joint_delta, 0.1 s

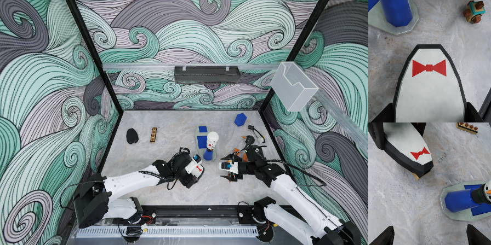R joints 20 50 32 -34 -33 -62, 193 -138 133, 31 69 -65, 93 -9 35, 79. L joints -56 74 43 -25 4 -6, 167 25 100, 26 -52 -82, -80 -59 12, 78. Camera -138 68 869, 66 -1 -75, 0 -100 0

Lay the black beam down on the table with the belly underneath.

R613411466575648550489 L547435514426580409459
